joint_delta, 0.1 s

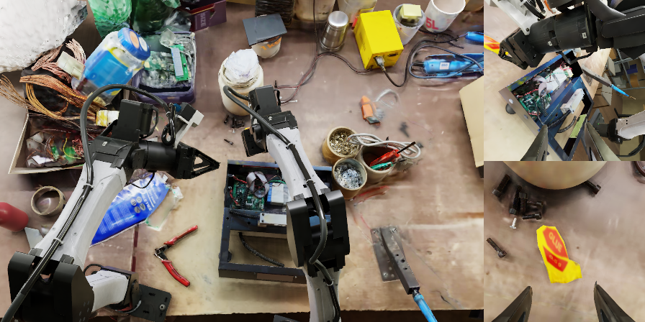R joints 29 133 109 -49 0 -2, 453 25 39, 26 15 -95, 52 -85 1, 60. L joints 3 79 60 -45 55 1, 302 108 208, 30 -81 -51, -35 -59 73, 34. Camera 19 -42 1019, 35 10 -93, 27 -96 0

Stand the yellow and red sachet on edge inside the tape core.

R495514506505492491501 L501483516497513500501
